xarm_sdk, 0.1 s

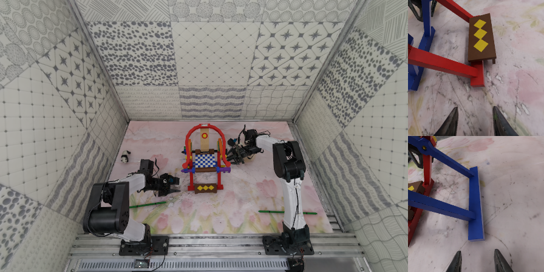R 406 -75 37, -14 87 -47, 97 3 -24, 38. L 244 183 47, 16 -78 -60, -97 -2 -23, 41. Camera -118 57 881, 64 -1 -77, 0 -100 0
right.set_servo_cartesian([406.4, -75.1, 36.8, -152.7, -58.2, 68.1])
right.set_gripper_position(349)
left.set_servo_cartesian([244.2, 182.8, 47.1, -159.5, -50.0, -104.6])
left.set_gripper_position(380)

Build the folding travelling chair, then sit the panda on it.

right.set_gripper_position(356)
left.set_servo_cartesian([244.2, 169.6, 43.8, -160.6, -53.7, -103.7])
left.set_gripper_position(378)
